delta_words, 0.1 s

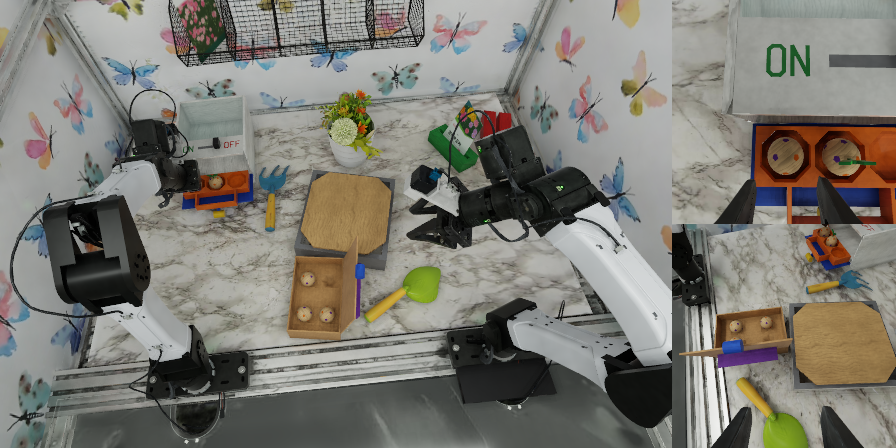R 125 596 352, -75 65 15, 21 1 98, 49. L -373 748 569, -6 83 55, 99 -1 13, 43. Camera 860, -2 86 51, 100 3 0

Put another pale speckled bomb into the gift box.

R right 0 tipaway 0 open 1 L left 2 down 14 away 13 tipaway 1 tipleft 1 close 1
